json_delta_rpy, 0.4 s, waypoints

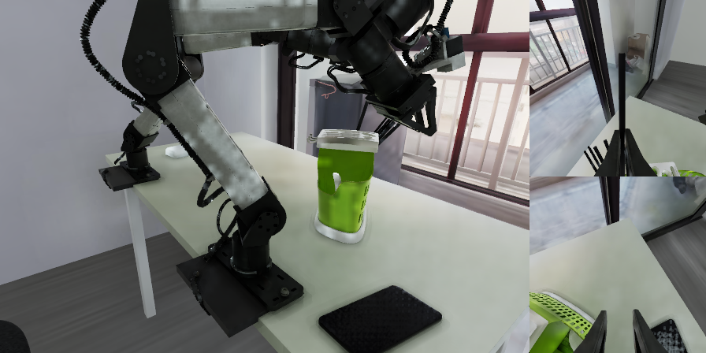R 262 -431 244, 63 -30 -71, -43 -90 0, 25. L 365 -254 349, 56 -80 -21, -83 -56 -6, 5. Camera -265 -705 362, 56 75 -36, 80 -60 0

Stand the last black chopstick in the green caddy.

{"right": {"position": {"x": -0.8, "y": 0.4, "z": -0.5}, "rotation": {"roll": 0.1, "pitch": 0.2, "yaw": 0.0}}, "left": {"position": {"x": -10.7, "y": 23.1, "z": -81.0}, "rotation": {"roll": 0.4, "pitch": -0.1, "yaw": 0.0}, "grip": 0.00}}
